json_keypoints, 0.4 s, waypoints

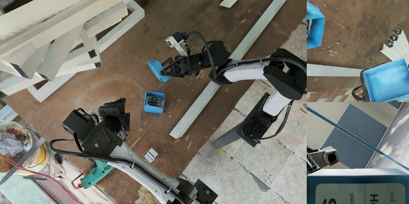R 392 -43 250, 53 84 13, 49 -18 -85, 59. L 389 136 294, 22 -72 -65, 61 -42 67, 46. Camera 182 244 1135, 17 -21 -96, -76 -65 0
{"right": {"points": [328.5, -144.0, 233.6, 372.1, -36.3, 283.2, 411.3, -50.2, 215.9]}, "left": {"points": [361.9, 223.0, 373.0, 408.7, 122.4, 316.7, 368.6, 150.4, 272.1]}}

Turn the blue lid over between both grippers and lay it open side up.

{"right": {"points": [326.8, -135.7, 222.6, 374.9, -31.5, 273.3, 405.8, -39.4, 207.5]}, "left": {"points": [392.3, 202.3, 357.3, 432.8, 90.9, 319.7, 380.6, 103.2, 283.2]}}
